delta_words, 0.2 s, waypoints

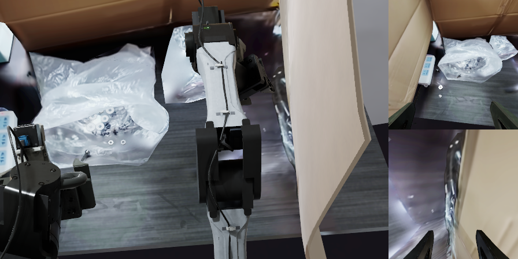R 133 954 598, 60 79 11, 78 -61 14, 54. L -222 754 338, -16 56 81, 98 3 17, 92. Camera 1059, 0 88 48, 100 0 0

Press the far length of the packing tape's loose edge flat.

R down 4 near 1 tipaway 0 open 1 L right 0 tipaway 0
